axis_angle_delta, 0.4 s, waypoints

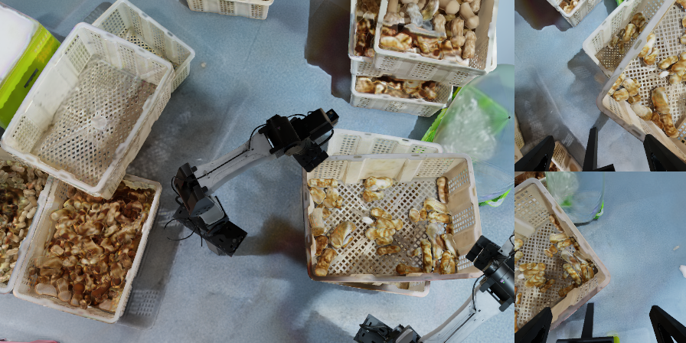R 279 -362 679, 46 -2 -89, -3 -100 1, 95. L 278 173 628, 35 -11 -93, -32 -95 0, 86. Camera -241 -17 2209, 24 16 -96, 56 -83 0

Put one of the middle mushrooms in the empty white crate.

left position: 0.9 -8.3 -1.8; rotation: 0.09 0.19 -0.98 11.6; gripper: 7.6
